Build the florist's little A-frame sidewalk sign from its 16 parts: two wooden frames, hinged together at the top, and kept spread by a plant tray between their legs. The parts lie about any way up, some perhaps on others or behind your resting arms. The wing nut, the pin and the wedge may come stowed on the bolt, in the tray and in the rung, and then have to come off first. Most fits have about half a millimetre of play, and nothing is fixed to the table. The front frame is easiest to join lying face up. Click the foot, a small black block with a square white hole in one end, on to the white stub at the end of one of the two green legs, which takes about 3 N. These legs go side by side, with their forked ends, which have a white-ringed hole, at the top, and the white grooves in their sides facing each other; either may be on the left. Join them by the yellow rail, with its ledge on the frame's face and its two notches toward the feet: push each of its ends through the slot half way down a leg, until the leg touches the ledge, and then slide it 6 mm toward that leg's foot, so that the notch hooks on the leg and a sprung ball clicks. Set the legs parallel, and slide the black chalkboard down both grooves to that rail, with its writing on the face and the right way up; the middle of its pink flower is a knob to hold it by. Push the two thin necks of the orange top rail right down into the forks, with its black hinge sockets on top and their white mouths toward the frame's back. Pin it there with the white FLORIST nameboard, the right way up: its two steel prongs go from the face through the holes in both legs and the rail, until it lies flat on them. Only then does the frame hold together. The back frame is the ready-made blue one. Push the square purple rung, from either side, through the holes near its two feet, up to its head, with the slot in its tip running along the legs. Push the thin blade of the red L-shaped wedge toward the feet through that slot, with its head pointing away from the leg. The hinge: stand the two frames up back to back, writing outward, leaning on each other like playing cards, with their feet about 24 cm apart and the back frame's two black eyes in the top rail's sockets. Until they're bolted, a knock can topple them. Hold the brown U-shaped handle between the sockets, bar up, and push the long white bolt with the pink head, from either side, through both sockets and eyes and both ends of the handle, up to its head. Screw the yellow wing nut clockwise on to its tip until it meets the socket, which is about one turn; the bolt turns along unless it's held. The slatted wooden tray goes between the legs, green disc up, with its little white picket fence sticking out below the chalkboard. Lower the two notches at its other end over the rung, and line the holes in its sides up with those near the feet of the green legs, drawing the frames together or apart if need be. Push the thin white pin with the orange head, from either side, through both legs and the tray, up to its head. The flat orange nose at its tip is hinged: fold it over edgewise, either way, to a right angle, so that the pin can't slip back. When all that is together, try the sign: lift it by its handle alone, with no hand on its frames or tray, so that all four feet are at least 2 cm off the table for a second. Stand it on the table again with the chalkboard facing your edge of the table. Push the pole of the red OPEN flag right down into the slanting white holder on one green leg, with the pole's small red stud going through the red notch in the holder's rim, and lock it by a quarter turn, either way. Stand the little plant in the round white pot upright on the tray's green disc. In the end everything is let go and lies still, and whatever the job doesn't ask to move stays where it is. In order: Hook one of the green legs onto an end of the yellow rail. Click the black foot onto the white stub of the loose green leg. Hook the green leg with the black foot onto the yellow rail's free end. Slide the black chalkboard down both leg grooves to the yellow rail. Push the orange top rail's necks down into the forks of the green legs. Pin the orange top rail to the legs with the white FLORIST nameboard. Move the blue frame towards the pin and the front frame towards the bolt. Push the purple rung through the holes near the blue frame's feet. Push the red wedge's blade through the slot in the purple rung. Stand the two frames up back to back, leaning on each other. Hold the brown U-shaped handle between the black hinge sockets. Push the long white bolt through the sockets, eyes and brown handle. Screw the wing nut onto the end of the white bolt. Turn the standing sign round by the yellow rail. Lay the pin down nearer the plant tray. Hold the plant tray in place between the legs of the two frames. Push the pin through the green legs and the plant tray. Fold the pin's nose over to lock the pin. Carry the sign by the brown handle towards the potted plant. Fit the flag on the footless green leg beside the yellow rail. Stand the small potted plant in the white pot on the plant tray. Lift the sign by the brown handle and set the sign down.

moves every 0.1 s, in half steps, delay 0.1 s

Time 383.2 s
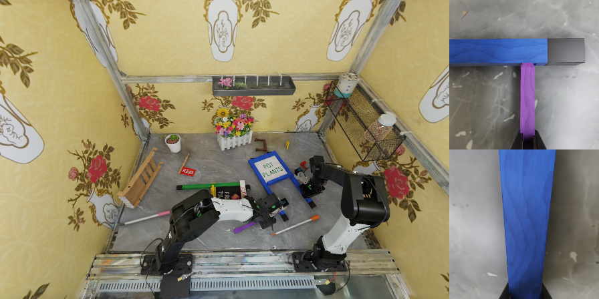C549 R599721360497600505592501539020 L548718332542588523538506408010

L525514510
L525514510
L525514512
L525514512
L525510510501500494490
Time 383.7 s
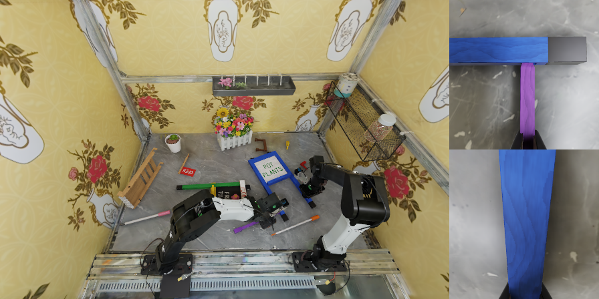C549 R599721360497600505592501539020 L548719333541588523538506408010

L521504508501500494490
L512502505
L504500502
hold
hold
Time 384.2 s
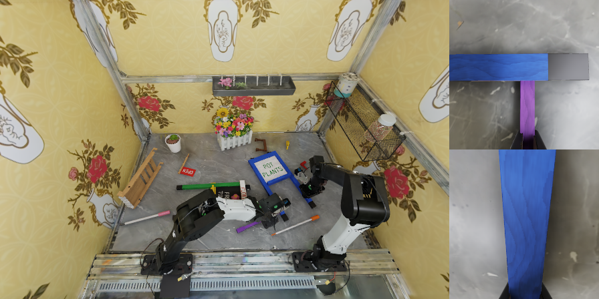C549 R599721360497600505592501539020 L551720334543587524538506408010

hold
L506500501
L514500505
L523500508
L525500510
L525500510
L525500510
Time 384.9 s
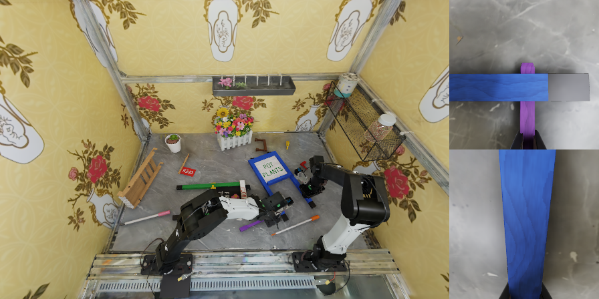C549 R599721360497600505592501539020 L555720335544586524538506408010

L515500507
hold
L496500498
L494500497
L494500497
L494500499
L496500498
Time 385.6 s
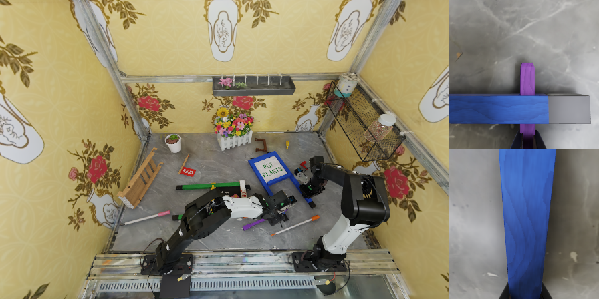C549 R599721360497600505592501539020 L558720337544586524538506408010

L496500498
hold
hold
hold
L498502498500500500522
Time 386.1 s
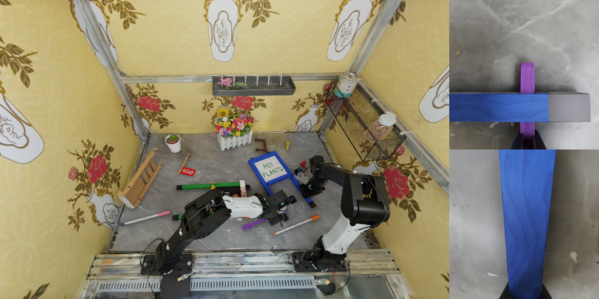C549 R599721360497600505592501539020 L558720336543587524538506408010

L498502498500500500522
L498502500500500500518
hold
hold
hold
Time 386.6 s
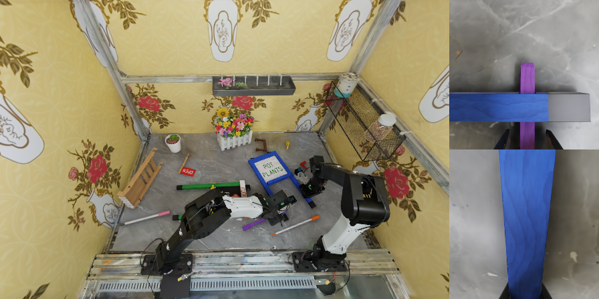C549 R599721360497600505592501539020 L558720336543587524539506408031

L489482493
L479464488
L470450483
L466438483
L475450488
L481476492
L481500492
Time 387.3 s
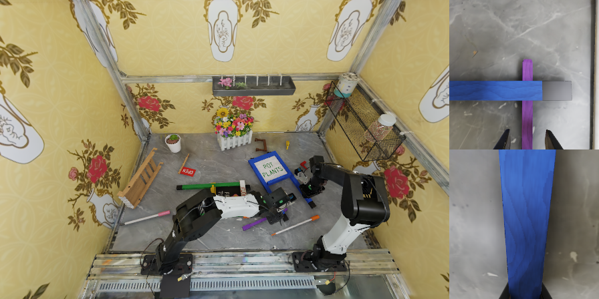C549 R599721360497600505592501539020 L556711335545586524539506408031

L481508492499500506500
L483506493499500506500
L488502495
L490500497
L494498497
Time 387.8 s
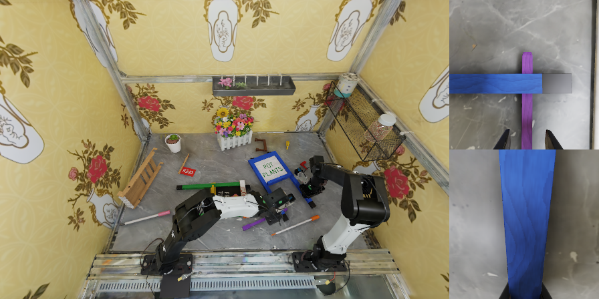C549 R599721360497600505592501539020 L554712334543587523539506408031

L496496498
L500492500
L502492502
L502496502
hold
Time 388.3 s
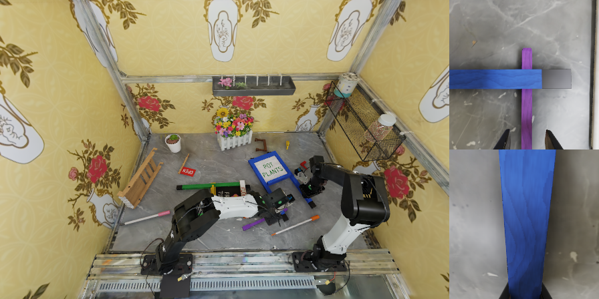C549 R599721360497600505592501539020 L553712334543587524538506408031

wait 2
L498478500
L494458497
L483444491502500496500
L477436490503500492500
L456454482507500487500
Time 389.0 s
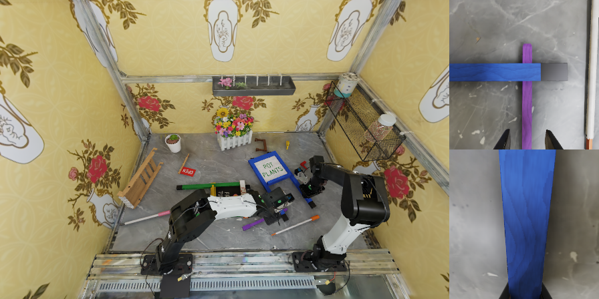C549 R599721360497600505592501539020 L551707333543587524538506408031

L431484472507500487500
L402520460510500481506
L394530455514502473506
L394530455517502466507
L406520462521502460500
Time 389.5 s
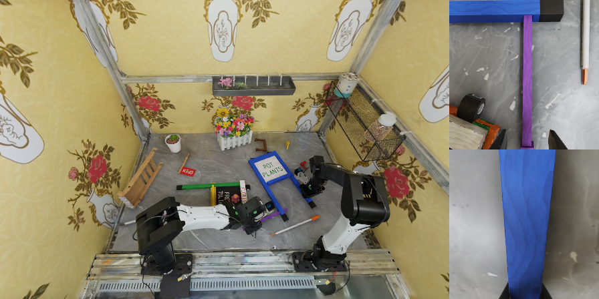C549 R599721360497600505592501539020 L528709323547584526539507408038

L433508474520502458500
L448504480519502462500
L488490495516502471500
L510480505512502477500
L525478510509502483500
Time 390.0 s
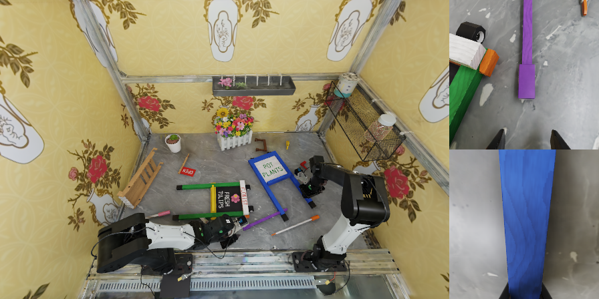C549 R599721360497600505592501539020 L510715316559574532540508409040

L521484508507502489500
L512492505503502494500
L510496505
L506498503
L504502502
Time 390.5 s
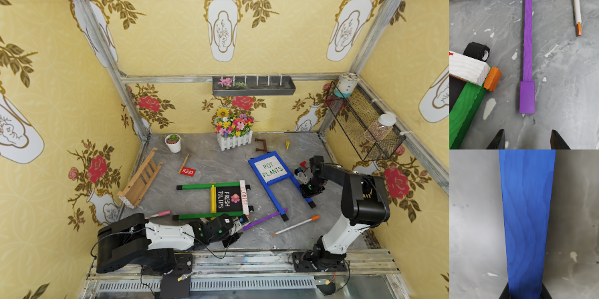C549 R599721360497600505592501539020 L513712317564569534540508409040

L502504498
L500506498
hold
hold
hold
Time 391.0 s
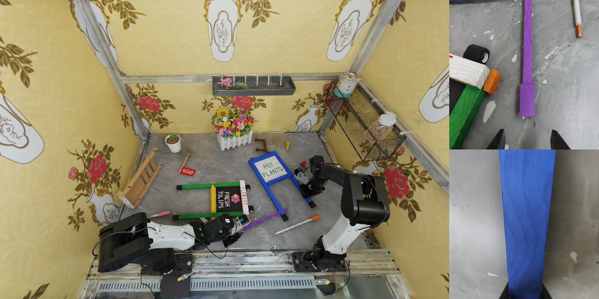C549 R599721360497600505592501539020 L513713317564569534539509408040

hold
L512514505491498515500
L525524512483498530500
L536534519479498536500
L536536521479498534500
L517542515484498527500
L505546510488498519500
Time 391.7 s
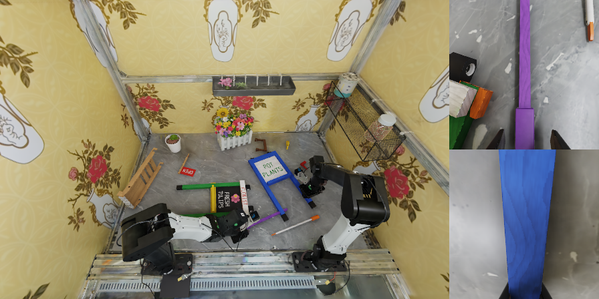C549 R599721360497600505592501539020 L521717320553580528538507408040

L499530506493498511500
L499512506496498504500
L500500500500500500500
hold
hold
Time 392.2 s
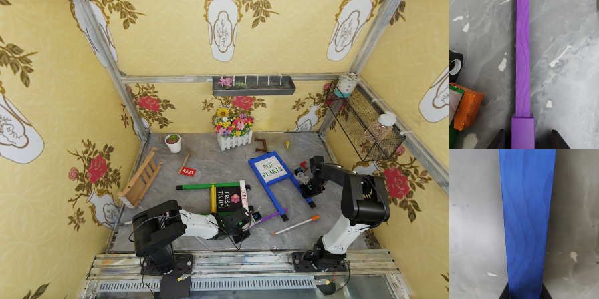C549 R599721360497600505592501539020 L521721321549583526538506408040

hold
L496498502
L495494506
L496494504500500502460
L496494504500500500460
L496496504500498500482
L496494502498500500484
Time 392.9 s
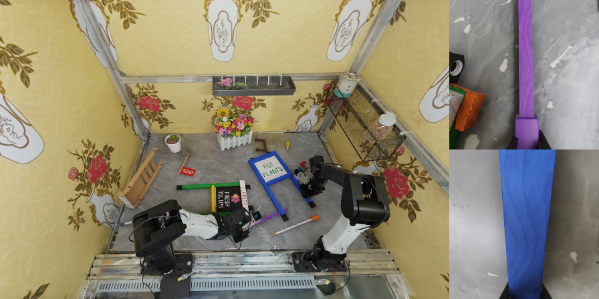C549 R599721360497600505592501539020 L521721321549583526537507407016

L496496502498500500484
L496494502498500500484
L496496502
L498496502
L498496500
L498496500
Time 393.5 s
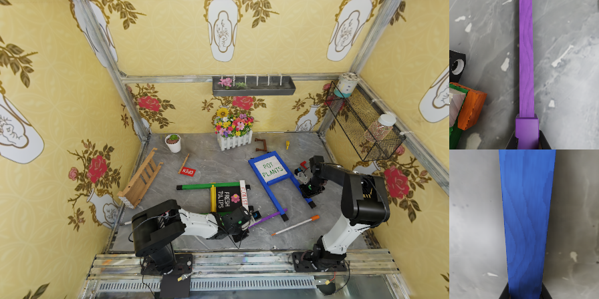C549 R599721360497600505592501539020 L521721321549583525537506407016

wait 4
L504498502
L504498502
hold
L504498502
hold
R499510490496500500490 L504494500500498502490
R498518480490500501490 L504492498498496502490
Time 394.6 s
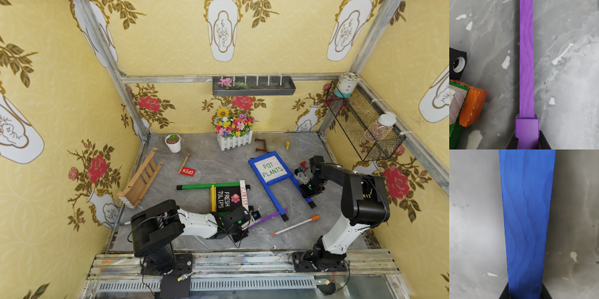C549 R599721360497600505592501539020 L520721321549584525537506407016

R492520475488500503490 L514484503500496498490
R485520469486500505490 L525476506503498492490
R485520469486500505490 L537478511503498490490
R485520469486500505490 L550480516503498490490
R485520471486500505490 L560480521505498490490
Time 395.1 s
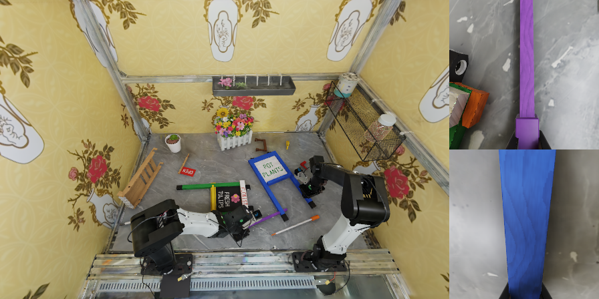C549 R599721360497600505592501539020 L521720321547585524538505408016

R485520469486500505490 L573482526505498488490
R485520471486500505490 L579480529507498485490
R485520471486500505490 L579480529507498483490
R485520469486500505490 L575480528507498485490
R485520471486500505490 L579478527507498483490
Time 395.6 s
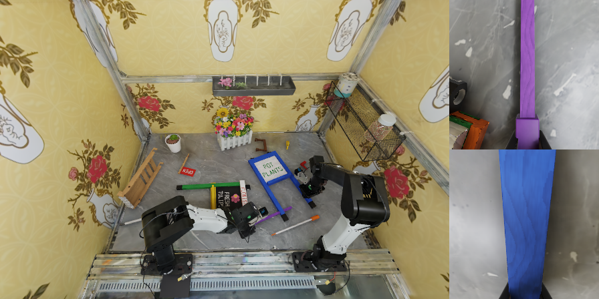C549 R599721360497600505592501539020 L527720324545586523538505408017

R485520471486500505490 L579478529507498483490
R485520471486500505490 L579478529507498483490
R485520471486500505490 L581478529507498483490
R485520471486500505490 L585478531508498481490
R492518477488500503490 L560486521507498487490
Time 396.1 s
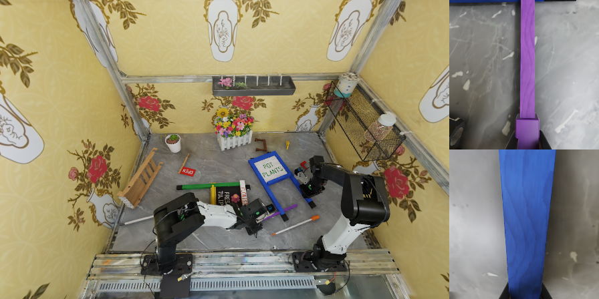C549 R599721360497600505592501539020 L535720327544587522538505407017

R498518482492500501490 L535496511505498492490
R499508492496500500490 L525496508505498492490
R500500500500500500490 L523496506505498492490
L523494506505498492490
L523494506505498492490
L523494506505498492490
L523494506505498492490
L521494506505498492490
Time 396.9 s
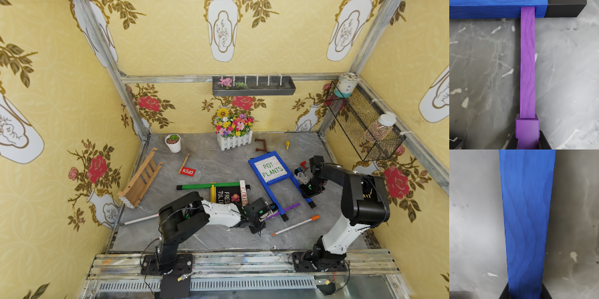C549 R599721360497600505592501539020 L538721328545587523538505408017

L519494506503498494490
L514494505
L510492503
L508492503
L506492503
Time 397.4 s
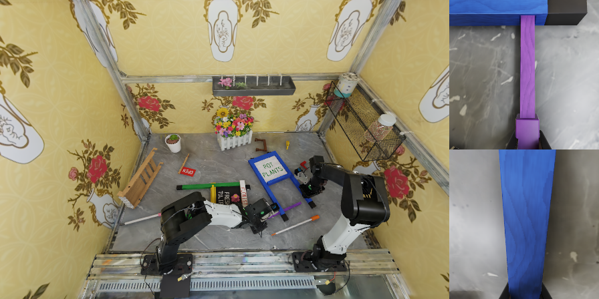C549 R599721360497600505592501539020 L540721329546586524539505408017

L506492503
L506492503
L506492503
L506492503
L506492501
L506492503
L506492501
L506494501
L506494503
R499510490496500500490 L502496502
R498518480490500501490 L498500500500500500490
R490520475488500503490 L512488505502500496490
R483520467485500507490 L525478510505500490490
R483520467485500507490 L533478515505500490490
R483520467485500507490 L542478518505500490490
R483520467485500507490 L548478520503500490490
R483520467485500507490 L546482520503500490490
R483520467487500507490 L542482518503500492490
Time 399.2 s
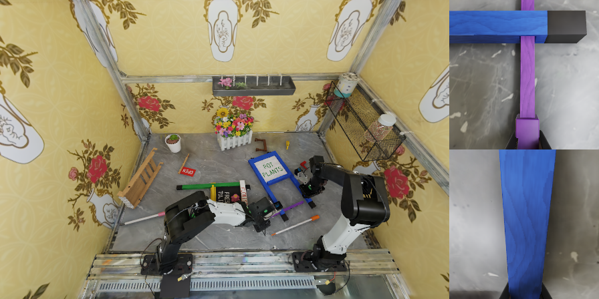C549 R599721360497600505592501539020 L544720331546585525539505408017

R485520467487500507490 L542484516503500492490
R485520467484498505490 L542484516503500492490
R485520469484498505490 L542484518503500492490
R485520469484500505490 L544484518503500492490
R485520469484500505490 L552484522503500490490
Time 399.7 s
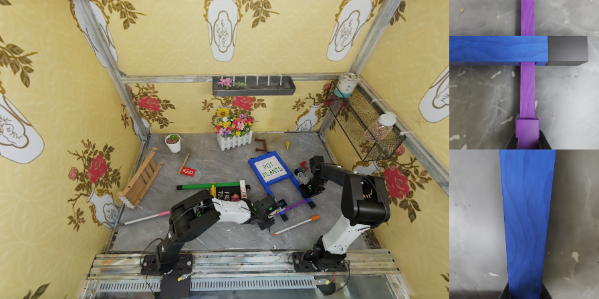C549 R598721360497600505592501539020 L548720332546586524539505408017

R494518476488500503490 L540496517503500492490
R503516484492500499490 L521506510502500496490
R503508492496500498490 L500506500
R502500502500500498490 L498506498
L498506498
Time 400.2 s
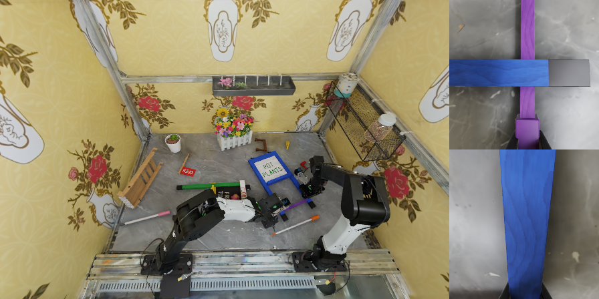C549 R598721360497600505592501539020 L552720334546586524539505408017

L498506500
L496506500
L498506498
L498506498
L498506498
L496506500
L498506498
L498506498
L498506498
L496506500
L496506498
L496504498
L496504498
R501510492494500499490 L496504498
R500518482490500499490 L496504498
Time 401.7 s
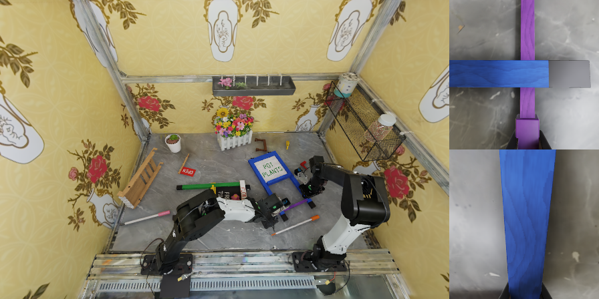C549 R598721360497600505592501539020 L552721334546585525539505408017

R490520473486500503490 L514488505502500496490
R479522462483498510490 L529470512505500488490
R479520462483498510490 L529472512505500488490
R481520464483498508490 L529472512505500488490
R481522464483498508490 L533472513505500488490
R481520464483498508490 L540472517505500490490
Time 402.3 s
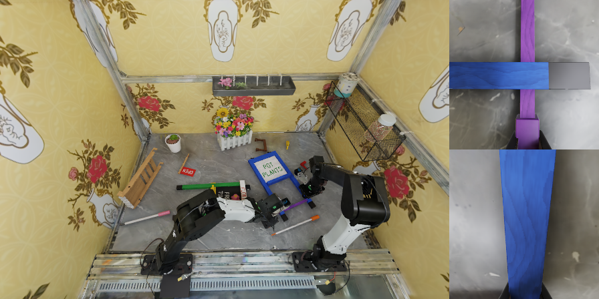C549 R598721360497600505592501539020 L552721334547585525539505408017

R481520464483498510490 L546472518505500490490
R481520464483498510490 L548472520503500490490
R481520464483498508490 L542472518503500492490
R481520464483498508490 L540474517501500494490
R481520464483498508490 L533474513
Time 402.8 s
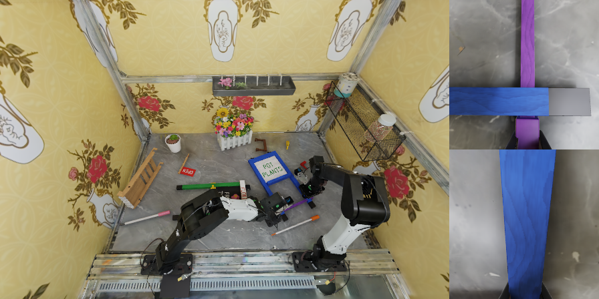C549 R598721360497600505592501539020 L557721336549583526539505408017

R481522462483498510490 L529474512501500494490
R492518473486500503490 L512490505500500500490
R503516484492500499490 L498506498497500508490
R503508492496500498490 L498506498497500506490
R502500502500500498490 L500504498497500506490
L500504498497500506490
L498504500499500506490
L498504500497500506490
L498504498497500506490
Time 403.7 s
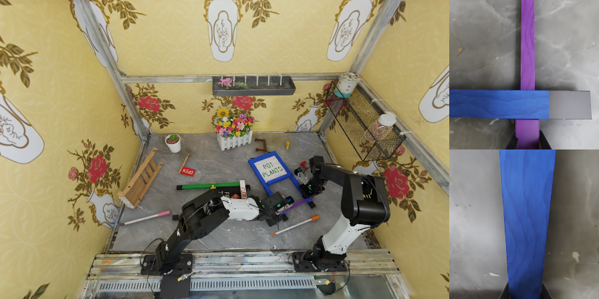C549 R598721360497600505592501539020 L557721336548584525539505408017

L500504498499502506490
L500504498
L498504500
L498504500
L498504500
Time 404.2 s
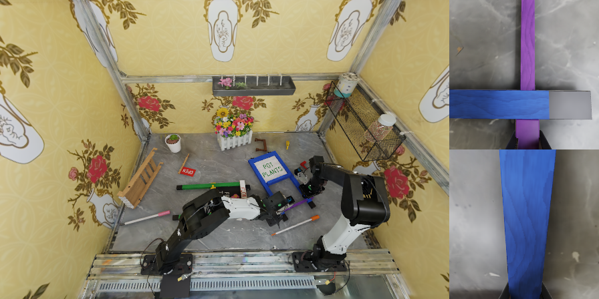C549 R598721360497600505592501539020 L557721336546585525539505408017

L500504500
L500504498
hold
hold
hold
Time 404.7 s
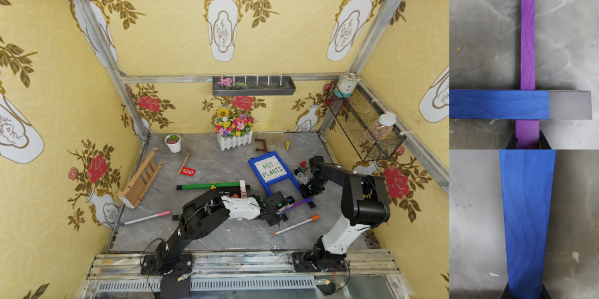C549 R598721360497600505592501539020 L557721336546585524539505408017

R502500500500500498522 L498504500500500502522
R502500500500500498522 L498504500500500502522
R504500502500500498519 L498504500500500502519
R517494513503502494500 L479516492497500508500
R517492515505502494500 L479518492497500508500
R517492513505502494500 L479518492497500508500
R515470513505502494500 L469500487497500508500
R515448511503502494500 L458480482497500508500
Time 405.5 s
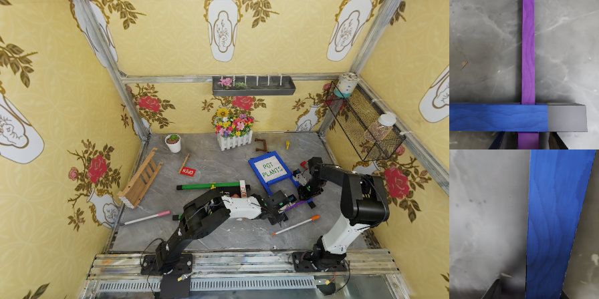C549 R596722358494600503591504540041 L560719337548584526539505408038

R513428509506502495500 L452456478497500506500
R513416507506502495500 L456426478
R512434501506502495500 L471428484
R510456499504500496500 L479452488
R510478495 L479484492
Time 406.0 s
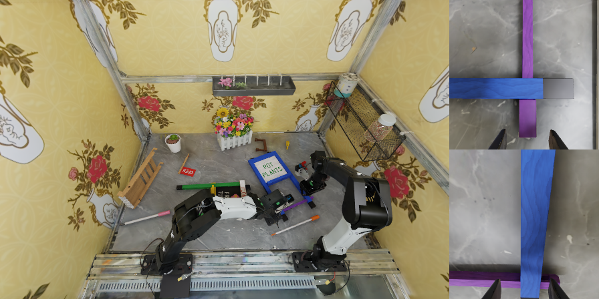C549 R597713360495600503592504540041 L555712335548584525539505408038

R510484499504500496500 L477502490497500508500
R510484505508500495500 L479500492497500506500
R511482507508500495500 L485496493
R509484507508500495500 L492488497
R507488507506500495500 L500484498
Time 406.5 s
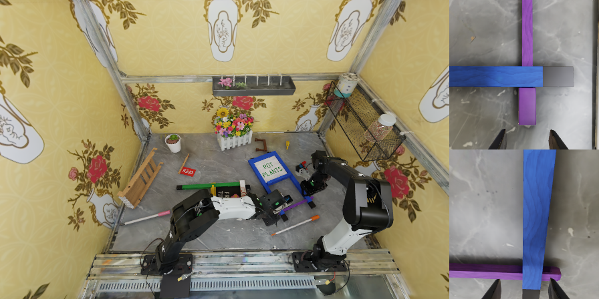C549 R597712359495600502592504540041 L552713334545586524539505408038

R505494506 L502488500
R502498504 L502496500
R500498504
R500498504
R500498504
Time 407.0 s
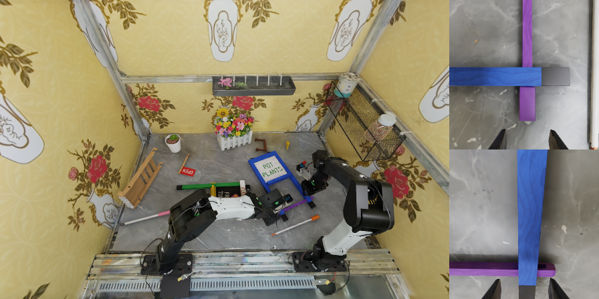C549 R598711359497600504592502540041 L552711334546586524539505408038

R498498504
R498498504
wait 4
R500478500 L498480500
R500456500 L494460497
R503442510500508500500 L506448501502500498500
R505442514498516500500 L525438510505500492500
R514462541496542498500 L567462528510500479500
R522482564494566497500 L596494544514500471500
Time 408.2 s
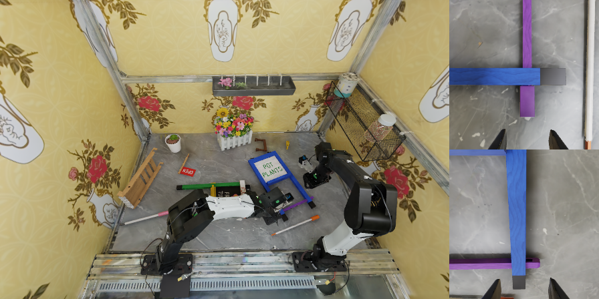C549 R599700365498599511593498537041 L553707334547585524539505408038

R531510598496590496500 L615530554515500467500
R536532615498608496500 L625558557517500466500
R539544621502618498500 L592542540514500473500
R539548625508624497500 L563506527510500477500
R536554611510620499500 L542472518508500481500
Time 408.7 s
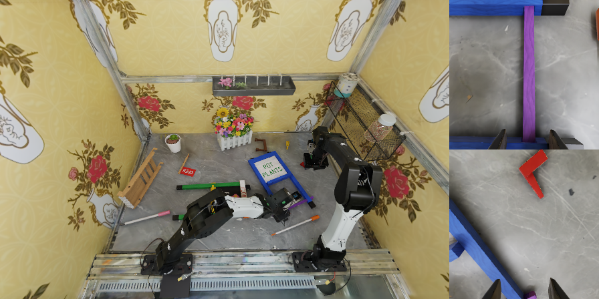C549 R605699389506599514598496483041 L568716341558576529540506408038

R533558598512614499500 L531476513505500488500
R530566586512608499500 L525482510503500492500
R527570582514604499500 L521488510503500494500
R518560551508576499500 L515496507
R510548517500548498500 L506506503
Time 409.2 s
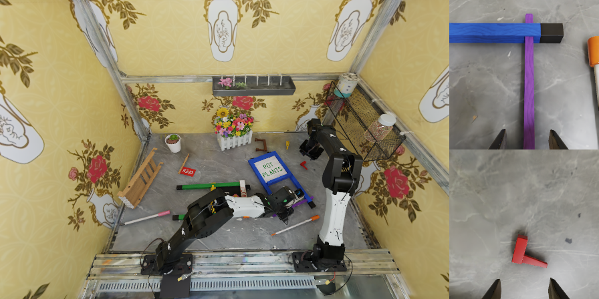C549 R611705409516597519572501430041 L572712342562572531540506408038

R504532496496526498500 L500512500
R502526496496514496500 L500510500
R499528494494508497500
R499528494492506497500
R497528494492502497500
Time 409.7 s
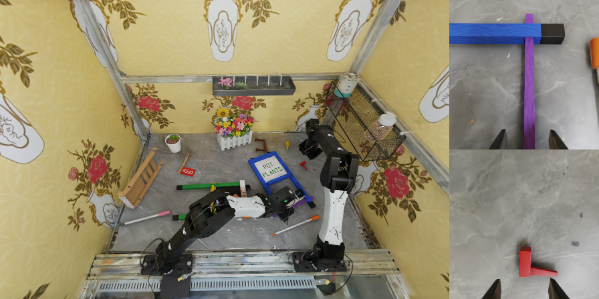C549 R612707412520596518557504418041 L573713343563571532540506408038

R499524494494500499500
R499514494
R502504496
R502504496
R502502496
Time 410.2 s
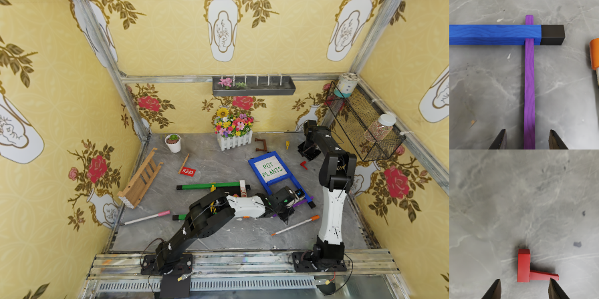C549 R612710412521597515556501417041 L573713343563571532540506408038

R500502498
hold
R500494504
R500494504
R500496502
R500496502
R500496502
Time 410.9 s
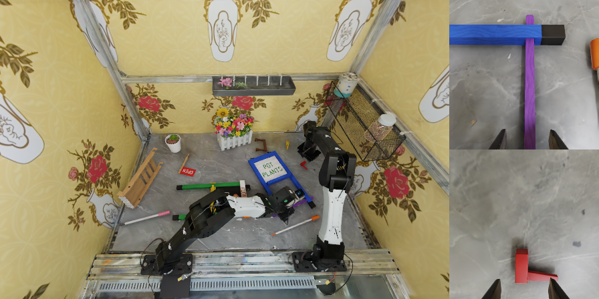C549 R612711411521597515556501417041 L573713343563571532540506409038

R500496500
R500496500
R502510504 L510508503
R505526508500502500500 L521518508
R505524506 L519518506
R506534505 L514526505
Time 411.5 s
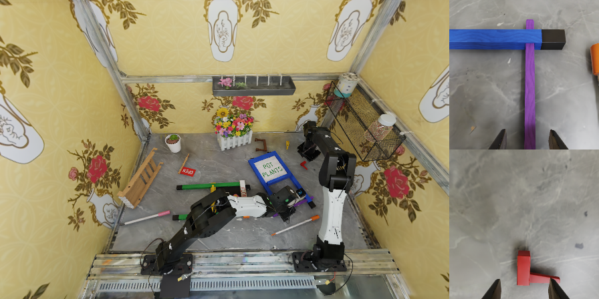C549 R612712412521596516556502417041 L575713344563571532540506409038

R508542503 L512524503
R506548503 L517518507
R506548503 L514516505
R504544502 L508514503
R506542501 L508516503
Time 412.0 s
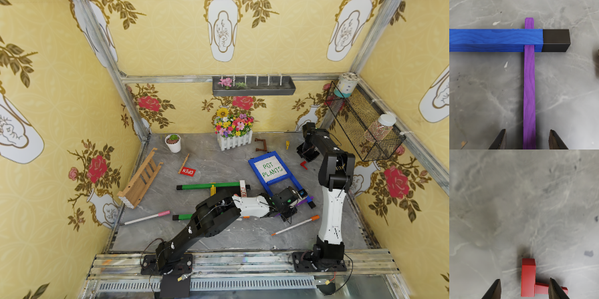C549 R612715413521596517556502417041 L577717345562571532540506408038

R508540501 L510516505
R508542501 L512518505
R508542499 L510518505
R506538497 L504516502
R506532495 L500510500
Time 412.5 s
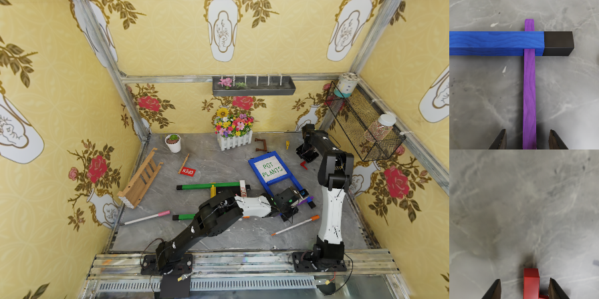C549 R613718414521596517556503417041 L579718346563571532540506408038

R506526495 L500508500
R504526496 L500508500
R504526496 L500506500
R504524496 L500506500
R504522496 L500504500
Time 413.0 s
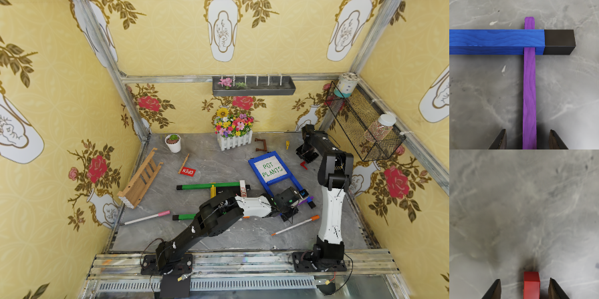C549 R613719414521596517556502417041 L579719346562571532540506408038

R504514496
R502504498
hold
hold
hold
R498498500502502500460 L500500500500500500462
